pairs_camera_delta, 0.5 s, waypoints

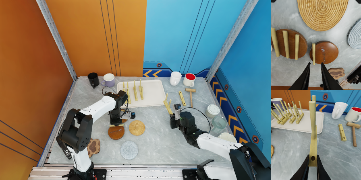R 237 163 893, -21 -30 93, 97 -20 16, 18. L -117 207 880, -3 66 75, 10 75 -65, 28. Camera 874, 0 -65 -76

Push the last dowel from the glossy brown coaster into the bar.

R: position x=+0 y=-2 z=-1 rotation rx=+0.0 ry=+0.4 rz=-0.6 grip=-18 | L: position x=+9 y=-5 z=+3 rotation rx=+0.6 ry=+1.1 rz=-1.1 grip=+1
